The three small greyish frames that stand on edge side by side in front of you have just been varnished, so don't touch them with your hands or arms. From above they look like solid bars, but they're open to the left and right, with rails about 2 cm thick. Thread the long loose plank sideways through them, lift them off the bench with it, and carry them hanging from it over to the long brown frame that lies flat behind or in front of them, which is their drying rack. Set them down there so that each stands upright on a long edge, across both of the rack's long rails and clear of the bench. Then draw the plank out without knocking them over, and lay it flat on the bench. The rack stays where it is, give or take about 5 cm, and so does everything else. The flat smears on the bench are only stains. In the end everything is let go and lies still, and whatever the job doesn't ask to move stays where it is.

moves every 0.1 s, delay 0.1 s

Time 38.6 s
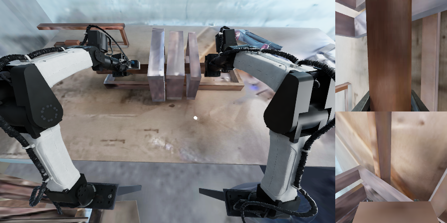C559 R552612386487576564498564423053 L451609386543572555497562422046

R499511496496500503490 L503502502
R499510497496500503490 L503501502
R499510497496500503490 L503501503
R499509498496500503536 L502492508505500500490
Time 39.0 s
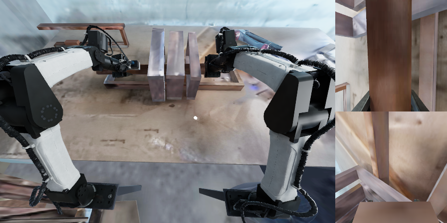C559 R552612385487576563498564423053 L451609385543572554497561421046

R499509498496501503536 L501484514508498500490
R500509499496501502531 L499475519512497500490
R508512497495504498500 L498463530518495499490
R511514497494505496500 L497454535522494499490
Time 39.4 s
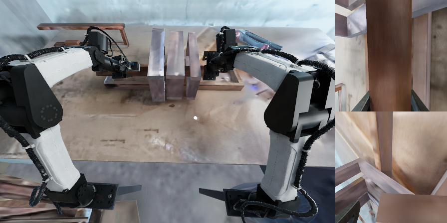C559 R548611386479574564498565424088 L450610383543574552497558419046

R512514497494506496500 L496446540525493499490
R513515497493506495500 L495439544528492499490
R514517495492507495500 L495441542527492499490
R515519495491507495500 L493434545529491499490
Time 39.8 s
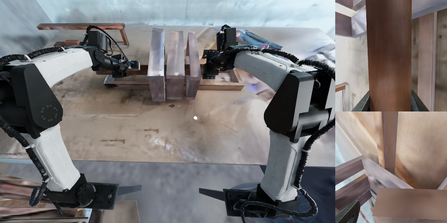C559 R547609388477572566498567426088 L450609385543572555497561421046

R515523493490507494500 L494437541527491499490
R515525492490507494500 L494439539525492498490
R518520485489507494500 L483444534522492499490
R520513478489507494500 L472448531520492499490
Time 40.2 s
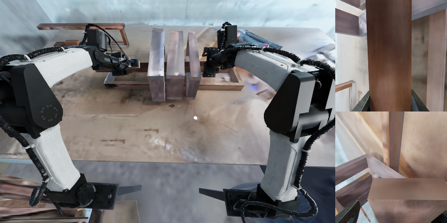C559 R547607388477570567498569427088 L450607388542570558497565424046

R522505471489507494500 L458453528518492500490
R525499464488507494500 L450456525516493501490
R525503465488507494500 L456458523515495501490
R530511463486507494500 L460459520514497501490
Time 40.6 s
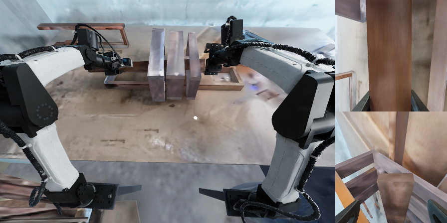C559 R548598385476568570498571430088 L438607389537570560501565424046

R535520462484508493500 L463462518512498500490
R540524461482508493500 L461467516511499500490
R537527467483508493500 L469469517511499500490
R537524466483508493500 L466475516510498501490
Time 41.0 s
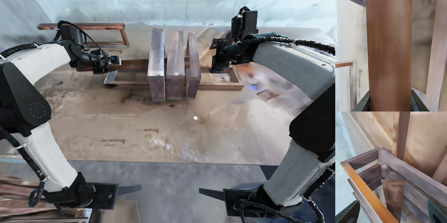C559 R552591379476567571498572431088 L425604388536571561502564423046

R538523464483507494500 L464480514508498501490
R541522460483507494500 L459482512507498501490
R537525465483507494500 L465480514508498501490
R529529472483507494500 L462480513508497501490
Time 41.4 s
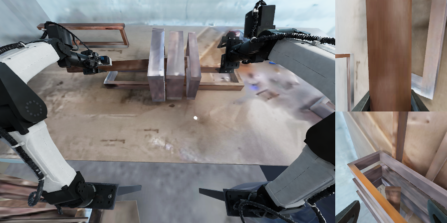C559 R558586373477567571498572431088 L414604387535573559503562421046

R519536478483506495500 L463481511508497501490
R516542480482506495500 L459481510507497501490
R516542481482507495500 L466482511507498501490
R516540482483507495500 L463483510507497502490
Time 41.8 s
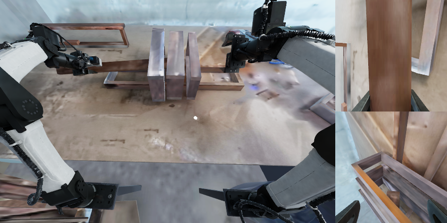C559 R560584372477567571498573431088 L403604385533575558505560420046

R516540482483507495500 L462484506506496502490
R516540482483507495500 L459486504505496501490
R516540482483507495500 L465485507506496501490
R516539482483507495500 L463486506506495501490
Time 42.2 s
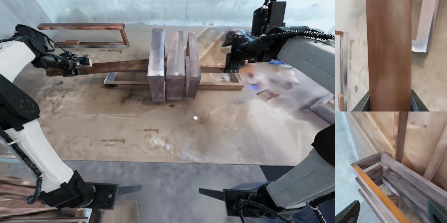C559 R560584371477567571498572431088 L392604382530576557508557419046

R515537483484507495500 L462488503506495501490
R514531486486506496500 L458488501505494501490
R514528488488506496500 L464488504506495501490
R513526489488506496500 L462489502505492501490
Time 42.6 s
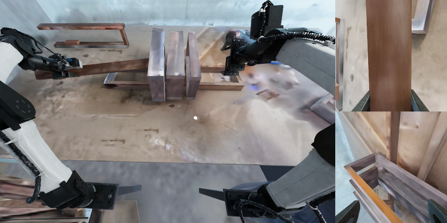C559 R561587370477570568498569428088 L380604379528578557513555418046

R513526490488506496500 L463492500503490501490
R513525490489506496500 L459493497502489500490
R513525491489506496500 L465492502503490501490
R513524491489506496500 L466498500500485500490
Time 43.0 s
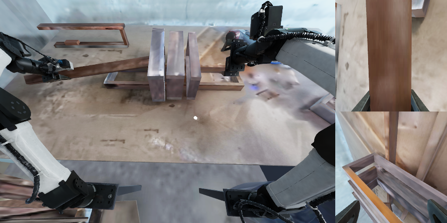C559 R561588369477571567499569427088 L371605375525579556519553417046

R513524491489506496500 L469503499497481498490
R513524491489506496500 L473504498494476497490
R513524491490506496500 L473504496492473496490
R513524491490506496500 L471500493493470495490
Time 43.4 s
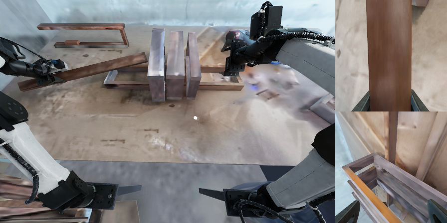C559 R561588369478571567499568427088 L365607371521582553532546417046

R512522492490506497500 L469496491494469495490
R511522492490505497500 L463492487495468495490
R510522492491505497500 L459488482496468495490
R510521493491505497500 L456489478496469495490
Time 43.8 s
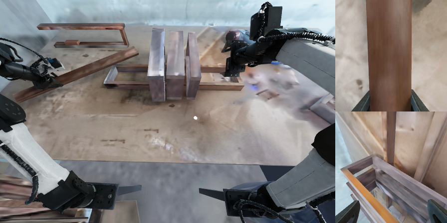C559 R562589368479572566499567426088 L360610366517586548556532423046

R510520494491505498500 L454489476497470496490
R509520493492505498500 L463487486500477499490
R509520494492505498500 L466494488501481500490
R509520494492505498500 L468502488501483500490
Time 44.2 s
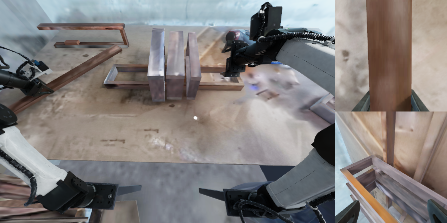C559 R562589368480572566499567426088 L351612356514589543576518437046

R509520494492505498500 L469509486500484500490
R509520494492504498500 L472507490501487501490
R509520494492504498500 L473505494502489503490
R508519494492504498500 L476504499504492505490
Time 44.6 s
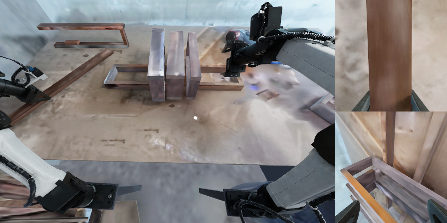C559 R562589368480573566498567426088 L346616348515591539584509447046

R506519494492504498500 L479508500503493505490
R506518495493504498500 L478506501504494505490
R505517495493503499500 L476499504506494507490
R505517495493503499500 L475497506506495508490
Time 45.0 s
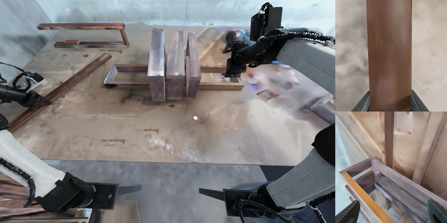C559 R563589368481573565498566425088 L345622344517591537587503450046

R504517495493503499500 L477498506506495507490
R504517495493503499500 L478496508506496508490
R504517495493503499500 L479498507506496507490
R504517495493503499500 L480499507506496507490
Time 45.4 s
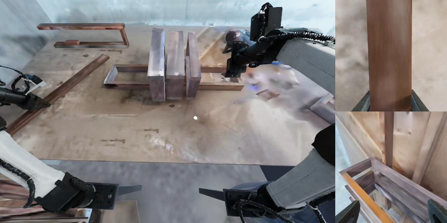C559 R563589368481573565498566425088 L344624342517592537588503452046

R504517495493503499500 L480497508506496507490
R504516496494502499500 L480495510506497508490
R503513498495502500500 L481492512506497508490
R502509499497501500500 L482492512506497508490
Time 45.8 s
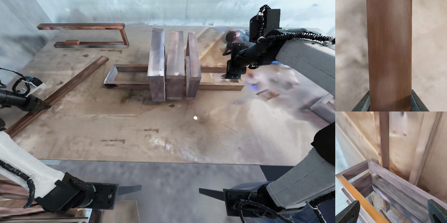C559 R564592367483576563498563423088 L343625341517592536588502453046

R501506500 L482492512506497508490
R501504501 L482492512506497508490
R501504501 L482492512506498508490
R501504501 L482492512506498508490
R501504501 L482492512506498508490
R501504501 L482492512506498508490
R501504501 L482492512506498508490
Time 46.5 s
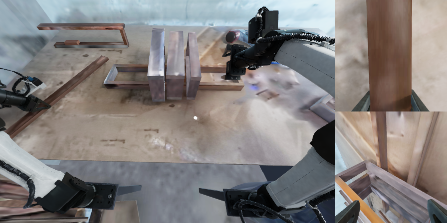C559 R564593367483577562497562422088 L343625341517592536589502454046

R501503501 L483492511506498508490
R501503500 L485492509505498507490
R501503500 L488493507504498505490
R501503500 L490494504503499504490
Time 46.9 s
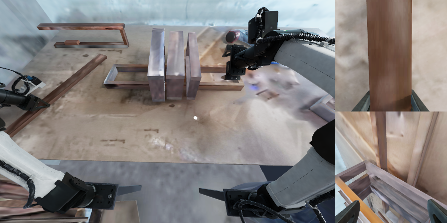C559 R564593367483577562497562422088 L341625343514591539589506455046

R501503500 L491494504503499504490
R501503501 L491494504503499504490
R501503500 L492494505503499504490
R501502500 L493494505503499504490
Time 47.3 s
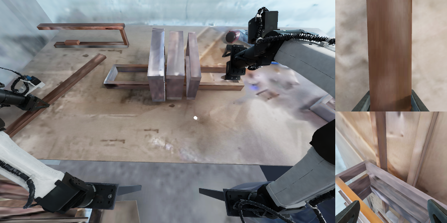C559 R564593367483577562497562422088 L340625343514591540589506455046

R501502500 L493494505502499504490
R501502500 L493494504502500504490
R501502500 L493494504502500504490
R501502500 L493494504502500504490
R501502500 L493494504502500504490
R501502500 L493494504502500504490
R501502500 L493495504502500504490
R500502500 L494495504502500504490
L495495503502500503490
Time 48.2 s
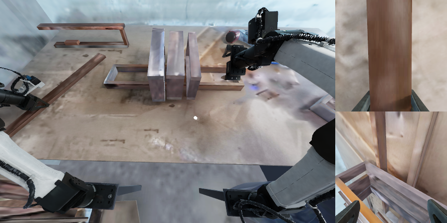C559 R564593367483577562497562422088 L340625344513591540589507455046

L496495502
L497496502
L497496501
L505504496499500498490
L513512490497501494490
L517521487496501492490
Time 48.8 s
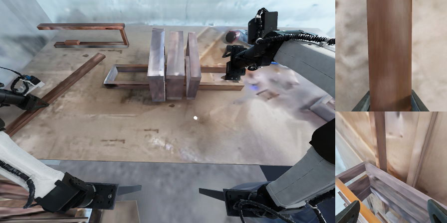C559 R564593367483577561497562421088 L339625344512591541589508455046

L520528486496501491490
L515526490498501493490
L509523496500501496490
L504519494498501499490
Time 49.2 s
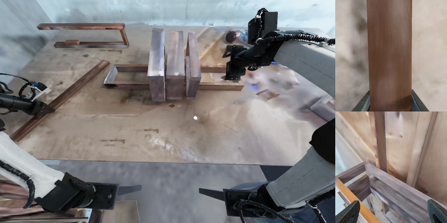C559 R564594367483577561497562421088 L344632339518592535589499455046

L502521489494500500490
L503524482490500500490
L503529475485499500490
L503528475485499500490
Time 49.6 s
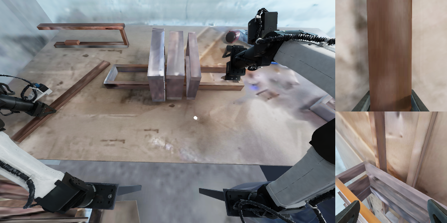C559 R564594367483577561497562421088 L343634340518592536589501455046

L503527476485499500490
L503527476486500500533
L502527476486500500533
L503527476486500500528
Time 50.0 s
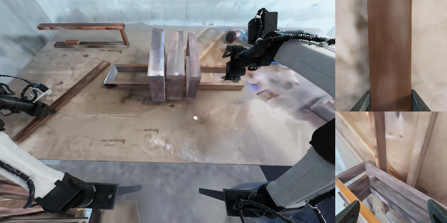C559 R564594367483577561497562421088 L343634339517592536589501455062

L504526478487500500500
L504526478487500499500
L505525478487500499500
L505513479487500499500
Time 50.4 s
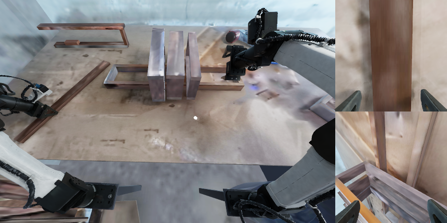C559 R564594367483577561497562421088 L343634339516592535589501455077

L505500479487500498500
L505489482489500498500
L505479486491500498500
L507477487493500497500
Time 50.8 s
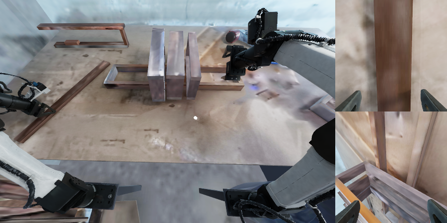C559 R564594367483577561497562421088 L342630340515593535589502455077

L510475487493500496500
L511484486493500496500
L512493485493500496500
L512501484492500495500
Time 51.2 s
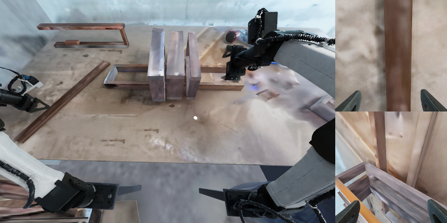C559 R564594367483577561497562421088 L341623341515592536589503455077

L511502484492500496500
L510502485492500497500
L508502486493500497500
L508502486493500498500
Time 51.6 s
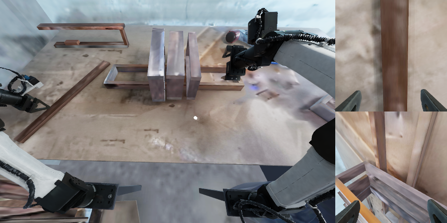C559 R564594367483577561497562421088 L342623340516592535589501455077

L508502487493500498500
L508502487493500498500
L508502487493500498500
L508502487493500498500
L508502487493500498500
L507502488494500498500
L504501489495500499500
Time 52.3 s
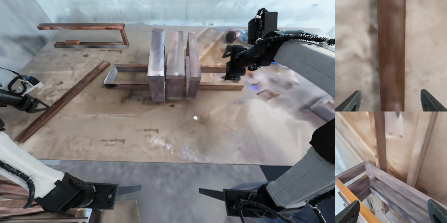C559 R564594367483577561497562421088 L343623339518592534589499455077

L502501492496500500500
L501501493496500501500
L500500494497500501500
L499501494497500501500
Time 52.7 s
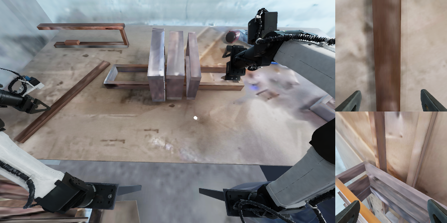C559 R564594367483577561497562421088 L344623338519593532589497455077

L499500494497500502500
L499500495497500502500
L499501495497500502500
L499500495497500502500
L499500495497500502500
L499501495497500502500
L499500495497500502500
L499500495497500502500
L499500495497500502500
L499500495497500502500
L499500495497500502500
L499500496
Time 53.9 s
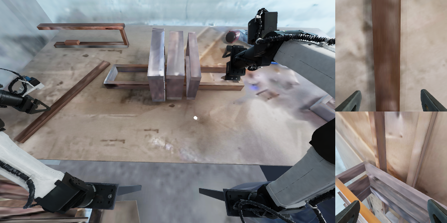C559 R564594367483577561497562421088 L344623338519593531589497455077

L500500497
hold
hold
hold
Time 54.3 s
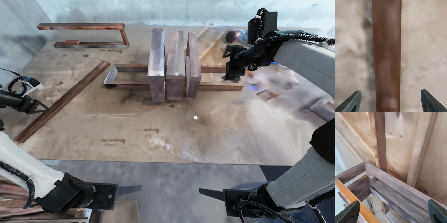C559 R564594367483577561497562421088 L343623337518594530590497456077

hold
hold
hold
hold
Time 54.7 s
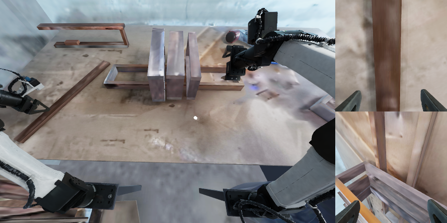C559 R564594367483577561497562421088 L343623337518594530590497456077

done
